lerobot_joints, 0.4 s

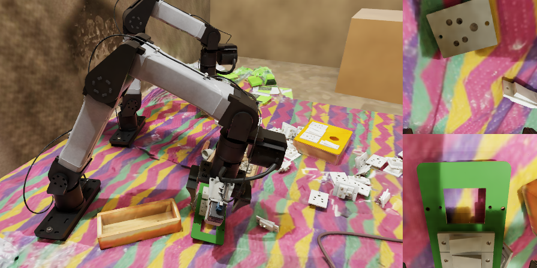R joints 1 122 95 -76 -3 90, 352 -185 64, -21 4 -98, -98 -3 21, 92. L joints 26 98 71 -65 -1 -59, 264 330 89, -4 -1 -100, 99 -10 -4, 82. Camera 404 -706 542, -13 86 -49, 99 15 0
{"right_j1.pos": 1.2, "right_j2.pos": 121.6, "right_j3.pos": 94.9, "right_j4.pos": -75.6, "right_j5.pos": -2.6, "right_j6.pos": 89.7, "right_grip.pos": 100, "left_j1.pos": 25.6, "left_j2.pos": 98.4, "left_j3.pos": 70.8, "left_j4.pos": -64.7, "left_j5.pos": -0.8, "left_j6.pos": -58.7, "left_grip.pos": 89}

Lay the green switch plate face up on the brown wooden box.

{"right_j1.pos": 1.2, "right_j2.pos": 121.6, "right_j3.pos": 94.9, "right_j4.pos": -75.6, "right_j5.pos": -2.3, "right_j6.pos": 89.7, "right_grip.pos": 100, "left_j1.pos": 31.9, "left_j2.pos": 101.7, "left_j3.pos": 74.5, "left_j4.pos": -63.5, "left_j5.pos": -0.1, "left_j6.pos": -65.2, "left_grip.pos": 95}
